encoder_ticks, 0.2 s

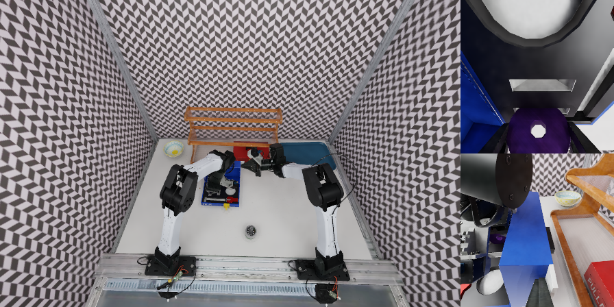R joints 19 125 77 17 -61 -28, 438 4 121, 10 96 -25, 99 -10 -1, 0. L joints -29 121 92 -68 -17 62, 348 169 54, 3 31 -95, -100 4 -2, 58. Camera -139 46 908, 64 3 -77, 3 -100 -1
2263,3475,2930,2242,1351,1727,0,1716,3425,3094,1277,1852,2752,58

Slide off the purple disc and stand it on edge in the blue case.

2263,3475,2930,2242,1351,1727,0,1718,3422,3086,1279,1856,2757,46
